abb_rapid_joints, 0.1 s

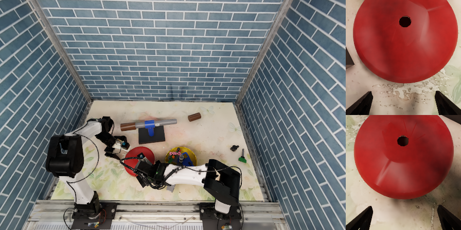R joints 71 100 60 -23 15 28, 171 56 57, 39 32 -86, 64 -77 0, 90. L joints -1 106 70 -63 28 110, 289 220 53, -16 -46 -88, -94 34 0, 85. Camera -108 -59 899, 63 -1 -78, 0 -100 2
T_ROB_R: MoveAbsJ [71.3,99.7,59.8,-23.1,15.4,27.9], vmax, fine, tool0;
T_ROB_R: g_MoveTo 90.1;
T_ROB_L: MoveAbsJ [-1.2,106.4,70.1,-62.8,27.7,110.4], vmax, fine, tool0;
T_ROB_L: g_MoveTo 85.2;

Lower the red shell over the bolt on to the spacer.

T_ROB_R: g_MoveTo 90.2;
T_ROB_L: MoveAbsJ [-0.8,106.8,70.3,-64.0,29.7,111.3], vmax, fine, tool0;
T_ROB_L: g_MoveTo 86.5;
